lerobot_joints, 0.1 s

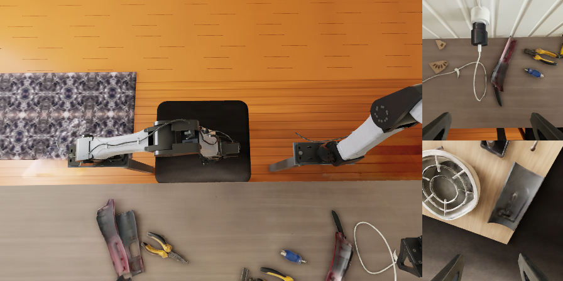R joints 94 162 92 -20 1 -104, -27 4 -262, 1 -2 -100, -30 95 -2, 62. L joints 12 76 99 -84 7 12, 276 442 305, 48 -1 -88, -2 -100 0, 92. Camera 111 -2 841, -19 0 -98, 1 100 0
{"right_j1.pos": 93.6, "right_j2.pos": 162.2, "right_j3.pos": 91.6, "right_j4.pos": -19.7, "right_j5.pos": 0.7, "right_j6.pos": -104.4, "right_grip.pos": 68, "left_j1.pos": 12.3, "left_j2.pos": 76.5, "left_j3.pos": 99.0, "left_j4.pos": -84.0, "left_j5.pos": 6.9, "left_j6.pos": 11.5, "left_grip.pos": 100}

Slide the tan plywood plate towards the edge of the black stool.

{"right_j1.pos": 93.7, "right_j2.pos": 163.2, "right_j3.pos": 91.3, "right_j4.pos": -17.7, "right_j5.pos": 0.2, "right_j6.pos": -104.3, "right_grip.pos": 68, "left_j1.pos": 12.3, "left_j2.pos": 76.5, "left_j3.pos": 99.0, "left_j4.pos": -84.0, "left_j5.pos": 6.9, "left_j6.pos": 11.5, "left_grip.pos": 100}
